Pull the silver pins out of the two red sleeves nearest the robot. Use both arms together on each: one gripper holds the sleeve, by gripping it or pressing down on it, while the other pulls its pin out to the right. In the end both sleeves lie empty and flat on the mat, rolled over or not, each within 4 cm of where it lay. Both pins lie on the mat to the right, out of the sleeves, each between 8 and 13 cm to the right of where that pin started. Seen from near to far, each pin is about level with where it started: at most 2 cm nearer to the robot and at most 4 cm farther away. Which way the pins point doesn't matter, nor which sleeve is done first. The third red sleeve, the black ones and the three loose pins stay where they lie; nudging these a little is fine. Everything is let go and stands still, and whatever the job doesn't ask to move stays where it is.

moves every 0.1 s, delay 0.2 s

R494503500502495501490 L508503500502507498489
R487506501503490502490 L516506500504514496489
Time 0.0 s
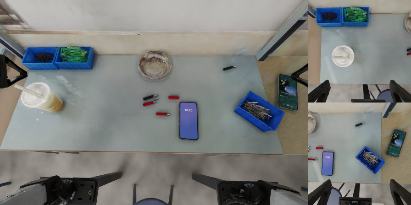C568 R591575296499589546600501500093 L415575299500588547600500499093

R478510501505485503484 L526509500505520494483
R472507502508482504489 L533506500508524493489
R466508503509480504484 L539506501509526492483
R463508504510480504489 L544508501510526492489
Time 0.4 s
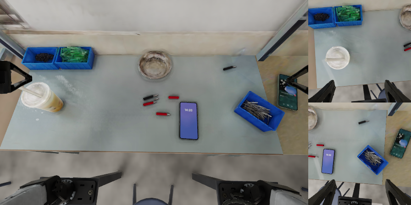C568 R587580296493589545599503509074 L419580299510588547599496486073

R461511506510480504484 L548511502510526492483
R460513506510481505489 L549512502510525492489
R470507506509485504494 L536506503509519493494
R470507507510486504489 L535506504509518493489
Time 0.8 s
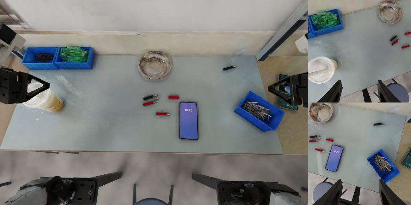C568 R577587295481586547596506528054 L432586298527584547592491462051

R469508507510486504489 L537508504509518493489
R469509505509487504494 L537509502508517493494
R469511505509487504489 L538511501508517493488
R468512506509487504489 L538511502509517492488
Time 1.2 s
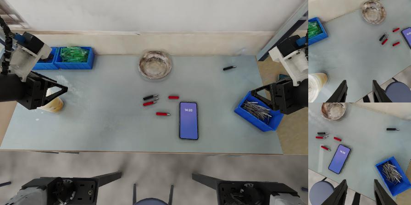C568 R568593295472584547591508540044 L442592298539581544584489446041

R468512505509487504494 L538511502508517493494
R467512506509487505489 L539512502508517492489
R467513507509488505490 L540513503509517492489
R467513506509488505494 L539516503508516492494
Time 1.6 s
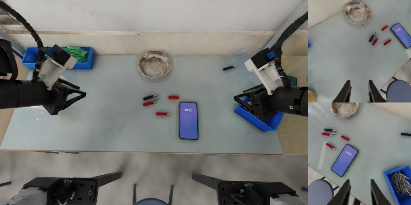C568 R560601295465582546586508551029 L452598298549577541574488434024

R466515506509488505489 L539517503508517492490
R466515507510488506489 L540518505508517492490
R466515507509488506494 L539519504507517492495
R466516508509488506500 L539520503507517492500
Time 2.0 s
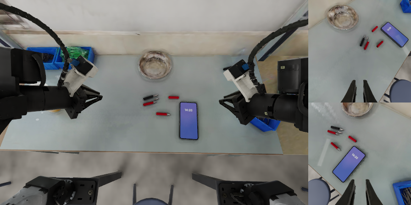C568 R551610295458579544579508561014 L463607298559573535562487423008

R465518509509487506500 L539519503508518491500
R466519508508487506500 L538519503508517491500
R467520507508487506500 L538520502508518491500
R466519508509486506500 L539520502509519491500
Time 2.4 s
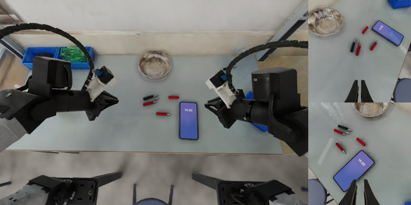C568 R542619295451577541571508570014 L474617298567569527548487413007

R468517507509487506500 L536517502508518491500
R467518507509486507500 L536519501508519490500
R466518507510485507500 L536519500508520490500
R470514506509486507500 L532517498508518491500
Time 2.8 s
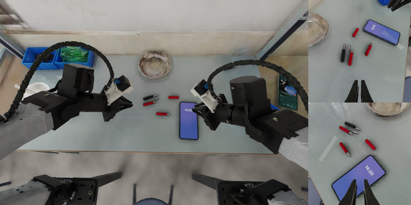C568 R534629295444574538563508577014 L484626299574564519533489406007

R472511505509486506500 L529515497507518491500
R474507505509486507500 L526510497507517491500
R476507504509487506500 L524509498506516491500
R479507501507488505500 L521505498506514492500
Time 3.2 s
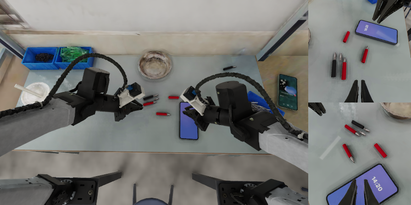C568 R528636296438571534554506584014 L491635299579560509518492402007

R482504500506489505500 L520499501506514492500
R484502500506490505500 L517497501506513492500
R486502499505491505500 L516498500504512492500
R487502498504491504500 L513500497503511493500
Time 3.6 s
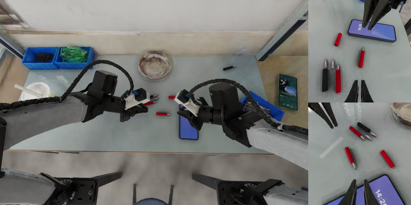C568 R524640297434568532547504588014 L496639299582557503507495400007

R487503497503491504500 L513500496502510494500
R487503497503491504500 L513499497502510494500
R487502497503491504500 L513499497502510494500
R489500497503493503500 L510498497501508495500
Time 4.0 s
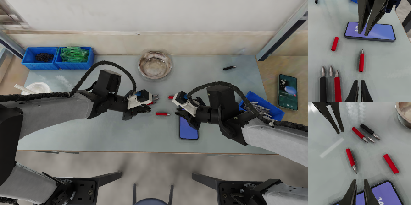C568 R522643297431566530542503591014 L498641299584555498500497400007

R491497498503494503500 L507496496500506496500
R492496498502495503500 L506495496500505496500
R493497498501496502500 L506494496499504496500
R493497497501496502500 L505495496499504496500
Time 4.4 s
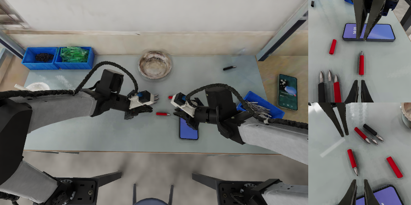C568 R521643297429565529539502592014 L499642299584554496496499400007

R494497498501497502500 L505495496499504497500
R494497498501497502500 L504496497499503497500
R496498499 L503498497
R498499500 L500501497
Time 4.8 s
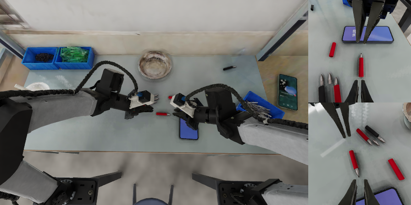C568 R520643296428564527537502593014 L500640299586552495493500400007

L500502498
hold
hold
hold
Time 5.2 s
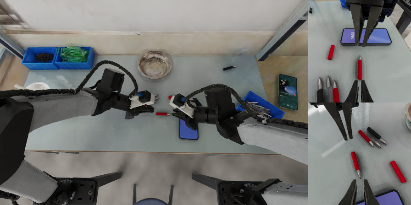C568 R520643296427563527536502593014 L500640299586550493492499400007

R497500501 L506502499
R494500501 L513502498
R494500501 L512502499
R495500503 L512502503
R496500505 L511502507502497501500
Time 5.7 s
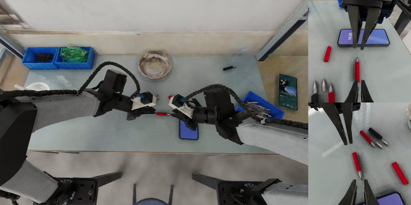C568 R518643295427563525534502594014 L503641296586550490490497401007

R495500505 L511503508502497501500
R496500505 L510502507503497501500
R498502505500503499500 L506504509503497501500
R500505506500504499500 L503506509503496501500
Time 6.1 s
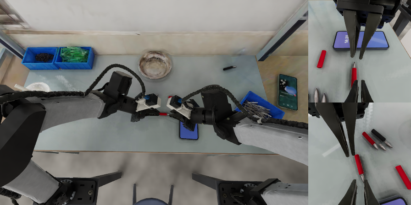C568 R517643295426563524533502594014 L507642295586550489489497401007

R501506506500503499500 L501506509502496501500
R501506505500503499500 L501507508502497501500
R502506505500503500500 L500507507503497501500
R502504504501503500500 L500506507502497501500
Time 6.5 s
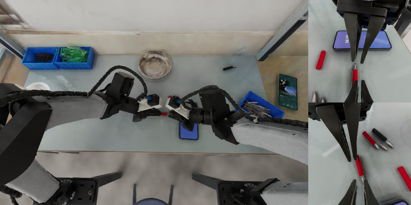C568 R516645295426563524533502594014 L507643296586550490490497401007

R502503504500503499500 L500504506503497501500
R503502502500503499500 L499503506502497501500
R503503501499503499500 L499503505502497501500
R503503501499503499500 L499503504502498501500
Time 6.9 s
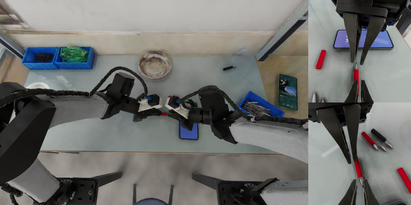C568 R516645296426562525533501594014 L508644297586550490490498400007

R503503501499503499500 L498503504502498501500
R503504500499503499500 L498504503
R503503500 L498503502
R502503499 L498503501
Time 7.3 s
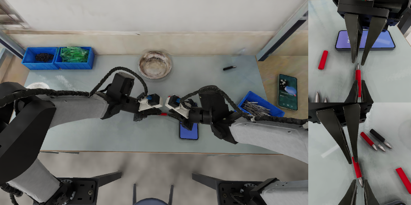C568 R516645297426562527535501594014 L508644298586550492491499400007

R502502499 L498502500
R501502499
hold
hold
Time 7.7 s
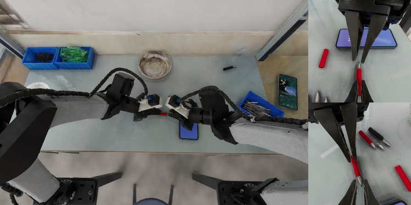C568 R517646297427563527536502593014 L507645298586551493492499400007

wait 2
R500502500 L500501500
R499504500 L501502501
R499505500 L501504501
R499505500 L501504501
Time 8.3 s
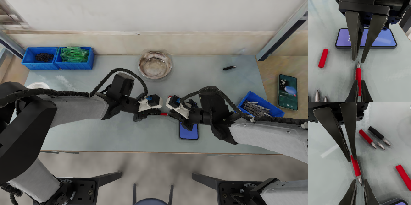C568 R517647296427563527536502593014 L507645298586551493492499400007

R499504500 L501502502
R499504500 L501501502
R499503500 L501501501
R499502500 L501502501
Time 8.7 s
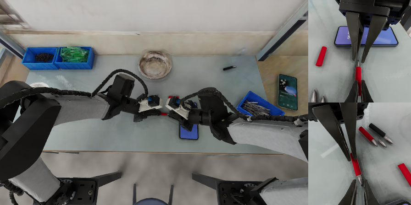C568 R517649296427563527536502593014 L507647298586551493492499400007

hold
hold
hold
hold
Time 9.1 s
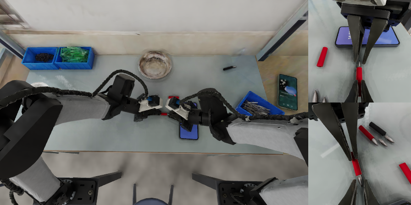C568 R517649296427563527536502593014 L508647298586551493492500400007

hold
R499501500 L500502499
R498501500 L500503499
R499501500500500500495 L500503499
R499500501500500500495 L499502499
R500499501500500500495 L499502499
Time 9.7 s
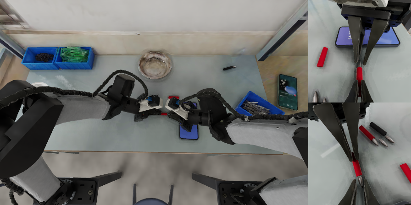C568 R516650296427563527536502593011 L508647298586550493492500400007

R500499501500500500495 L499502499
L499502499
L499502499
L499502499
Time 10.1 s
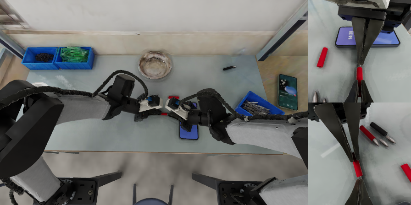C568 R516650296427563527536502593002 L508647298586550493492500400007

L499502499
R502499501500500500505 L499502499
R504499500 L499502499
R506498500 L499502499
R508498498 L499502499
R511495497 L499502499
R514493496
R512493495
R510492495
R508491494
